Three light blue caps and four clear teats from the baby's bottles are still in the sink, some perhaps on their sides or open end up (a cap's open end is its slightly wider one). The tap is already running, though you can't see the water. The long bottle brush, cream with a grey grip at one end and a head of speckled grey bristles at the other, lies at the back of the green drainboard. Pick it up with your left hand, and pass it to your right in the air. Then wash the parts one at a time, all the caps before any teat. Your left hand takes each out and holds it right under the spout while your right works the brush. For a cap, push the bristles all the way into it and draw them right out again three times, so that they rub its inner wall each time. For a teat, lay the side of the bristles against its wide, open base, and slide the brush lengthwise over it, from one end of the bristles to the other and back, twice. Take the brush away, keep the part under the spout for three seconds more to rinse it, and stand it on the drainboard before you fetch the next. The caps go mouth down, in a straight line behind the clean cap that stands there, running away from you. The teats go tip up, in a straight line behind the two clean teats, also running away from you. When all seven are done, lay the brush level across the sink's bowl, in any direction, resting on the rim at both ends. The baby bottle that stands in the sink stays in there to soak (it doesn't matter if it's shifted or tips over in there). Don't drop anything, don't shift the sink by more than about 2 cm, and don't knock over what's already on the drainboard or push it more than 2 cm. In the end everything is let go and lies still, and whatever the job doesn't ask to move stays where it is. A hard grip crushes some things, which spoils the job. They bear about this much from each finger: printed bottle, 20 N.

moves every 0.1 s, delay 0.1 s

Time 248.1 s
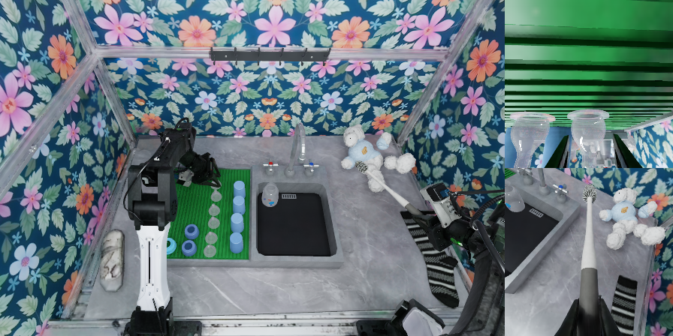C551 R611661338477563574588481543019 L475703395556583502496500600040

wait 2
R490507500500495501490 L498495500502503502500
R481514500499489503490 L497489499505506505500
R469522501498484505490 L495481497509510508500
R462525501499480506490 L493474495512514510500
R466520501500482505490 L494475495511513510500
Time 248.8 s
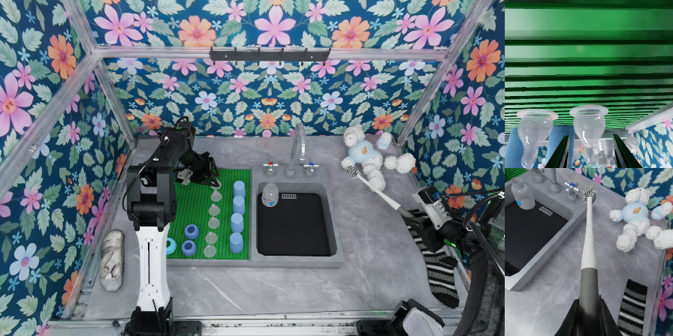C551 R604666338467565569583485554019 L474699394552586504501494600040

R466519501501483505490 L494477493511514510500
R464518502502482505490 L494480492510515511500
R463519501502482506490 L493483492509515511500
R463518501502483507490 L492482492509515512500
R462519501501483507490 L491482492510515512500
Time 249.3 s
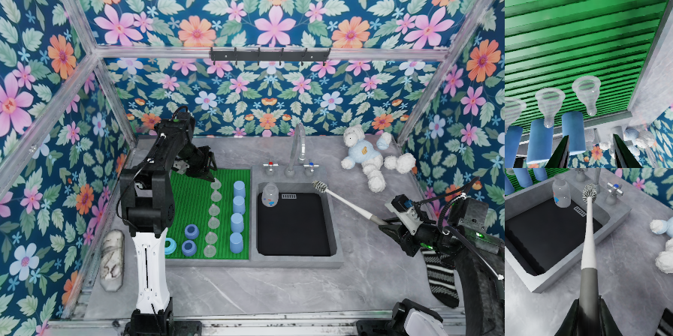C551 R591676338449564558569490572019 L472691392543590508517483597041

R462518501501484507490 L491482494510515512500
R462519501501484508490 L491482495510515512514
R462519501501484508490 L492485494509516513514
R466516501501485508490 L493489496507515512508
R465516500501483508490 L493490497508515513515
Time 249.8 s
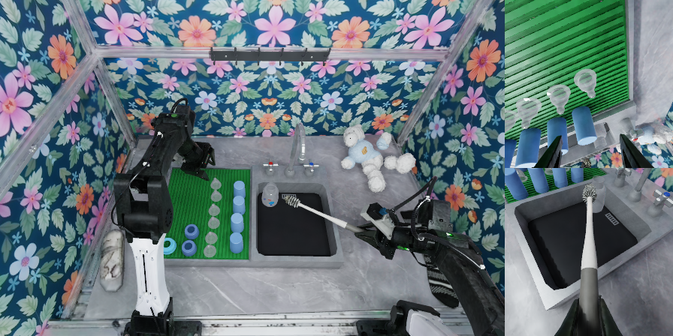C551 R577686338434562543552496585019 L470684390534593513535475590054

R464517500501481509490 L493489500509515513514
R471513499501484508490 L494489501508513511508
R474513498501483508490 L495490502508513511515
R477510499503481508490 L496492502507512511514
R479509497503483508490 L497494503506510509507
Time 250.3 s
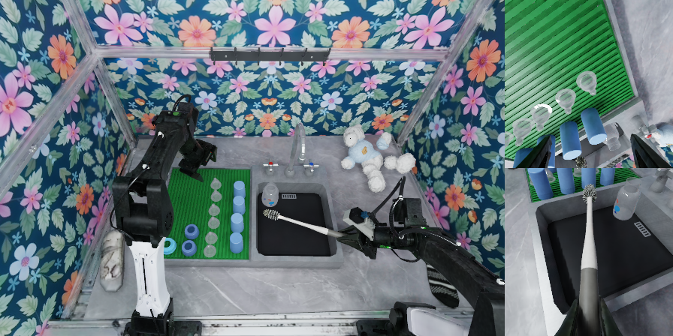C551 R567694338423558527535503594019 L468681389525595516549473583081

R483507497503481508490 L497490503506509508514
R486502499506481509490 L496487503506508507514
R487502499504482508490 L496486503505507506508
R490503496503487507490 L497488503505505505500
R492501494503491506490 L498490504504504504500
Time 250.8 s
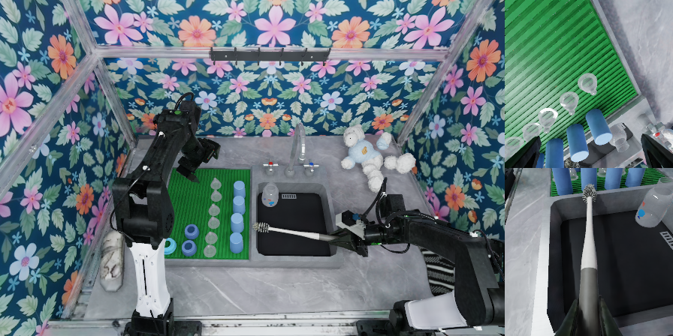C551 R563700339416553513517502599019 L468679389521596518556473578094

R494502493502494505490 L498494503503503503500
R495503494501496504490 L498496503502503503500
R495505494500497504490 L499496504502503503500
R495507492499497504490 L499496504502503503500
R495507491498497504490 L499497504502502502500
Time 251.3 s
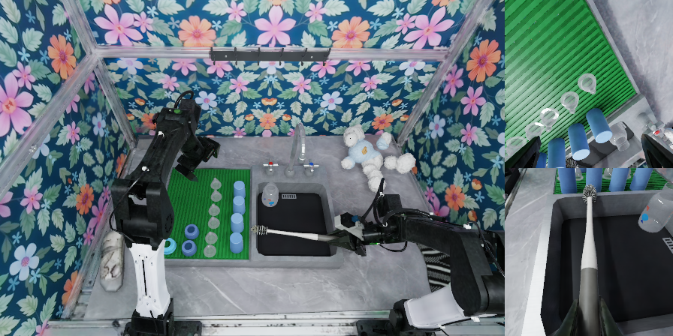C551 R563701340415552513514499599019 L468677389519596519558473577094

R496505491497497503490 L500500502
R497504491497498502490 L500503501
R497503490497498502490 L500503501
R497503490497498502490 L500503501
R497503490497498502490 L500503501
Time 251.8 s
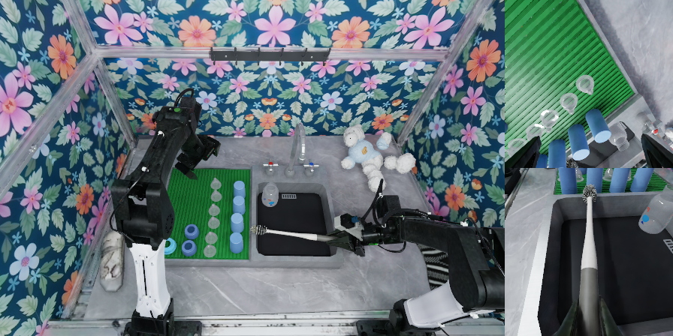C551 R562702340415550513514499599019 L467676389518596520559473576094

R497503491497498502490 L500502501
R498502493497498501490 L500502501
R499502495 L500502501
R500501497 L500503500
L500503500
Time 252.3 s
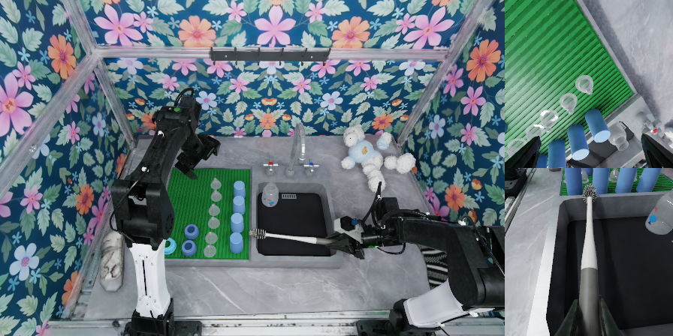C551 R562703338413549510512501599019 L467676390519596521559472575094

L500503500
L500503500
L500503500
L500502500
hold
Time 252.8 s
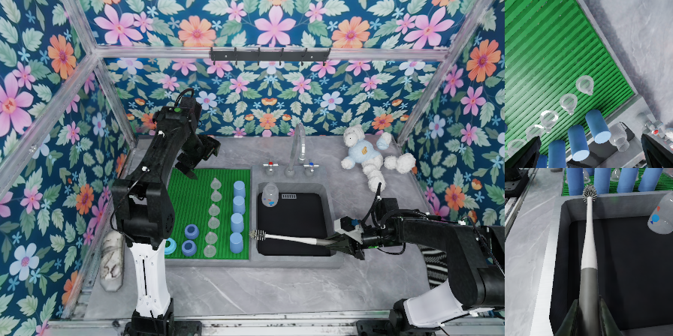C551 R562703337413549509512502599019 L467677390518596520559473576094

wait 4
R500500502501501499518
R500500502501501499518
R500500502501501500516
hold
hold
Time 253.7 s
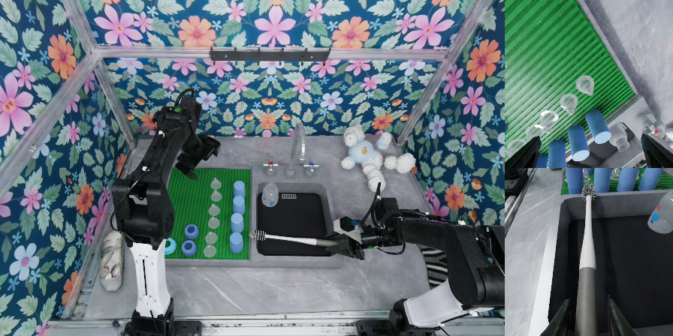C551 R562703338414550509512501599035 L467677390518596520559473576095

hold
R502488499
R504476497
R515460497500500500528
R524449499500499500528
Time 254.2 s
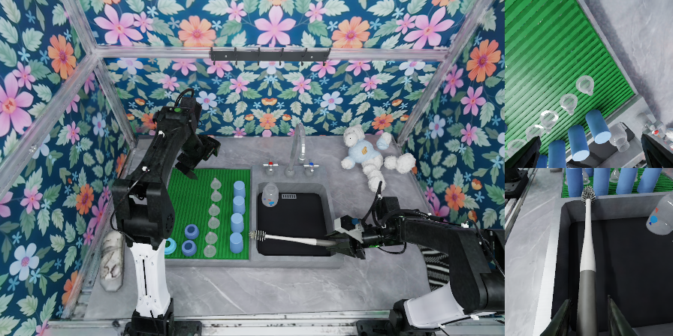C551 R563698338414550510512501599048 L467677390518596520559473576095

R533446493499499500540
R535448482496497501534
R521465475495496502523
R507480476494495503506
R497494479494495503500
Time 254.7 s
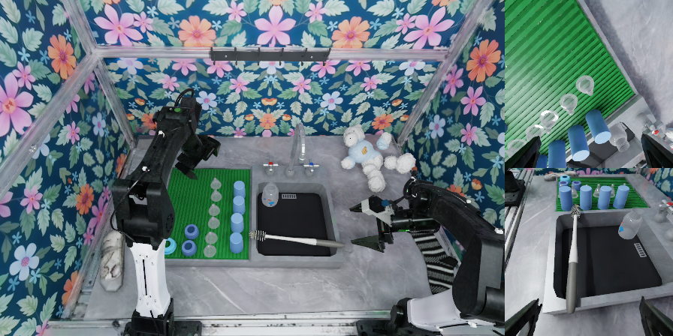C551 R575681339415551513514499599096 L467677390518596520559473576095

R497497486496497502500
R498497492497498502500
R499498494
R499498496
R500498498
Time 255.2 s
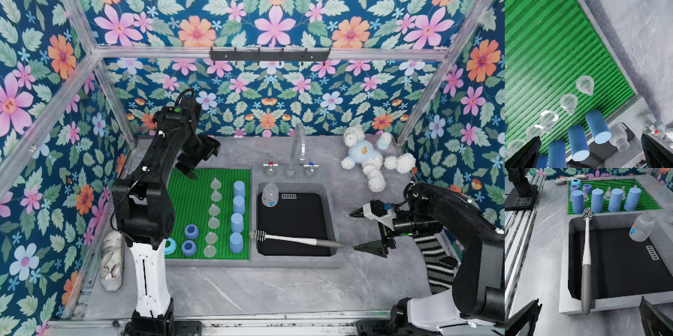C551 R574681336414550509512502599096 L467677390518596520559473576095

hold
R500499502
R500499502
R500499502
hold
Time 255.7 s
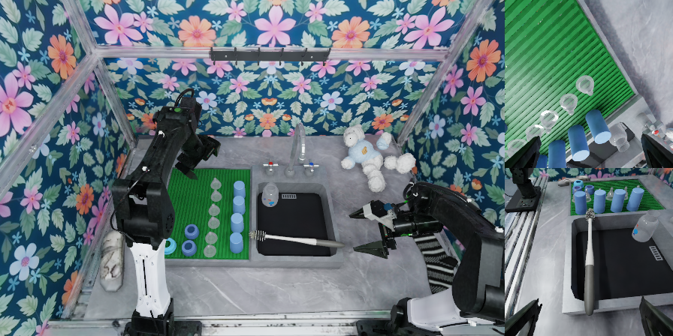C551 R574680336414550508511502599096 L467677390518596520559473576095

hold
hold
hold
hold
hold
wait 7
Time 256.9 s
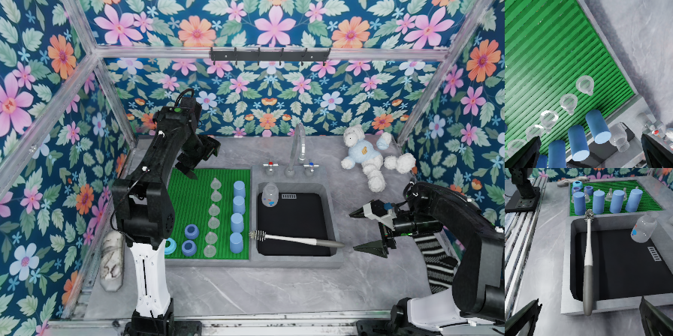C551 R574680336414549509511502599096 L467677390518596520559473576095

done
